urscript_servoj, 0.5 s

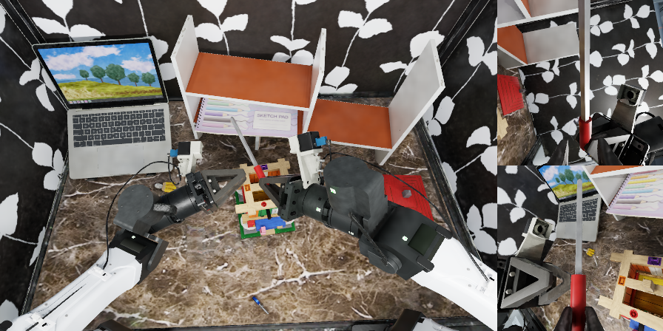R joints 46 71 66 -20 -5 38, 271 -6 308, 57 70 -43, 42 -70 -58, 12. L joints -26 74 34 50 42 -85, 288 46 302, 38 -91 13, -22 5 98, 27. Camera 22 40 818, 49 -2 -87, -3 -100 1
servoj([0.7968, 1.2319, 1.1459, -0.3560, -0.0904, 0.6598]) # right
rq_move(222) # right
servoj([-0.4487, 1.2994, 0.5910, 0.8648, 0.7344, -1.4882]) # left
rq_move(184) # left

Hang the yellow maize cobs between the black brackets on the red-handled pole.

servoj([0.8027, 1.2321, 1.1412, -0.3534, -0.0768, 0.6647]) # right
rq_move(255) # right
servoj([-0.4305, 1.2858, 0.5654, 0.8870, 0.7693, -1.5085]) # left
rq_move(183) # left
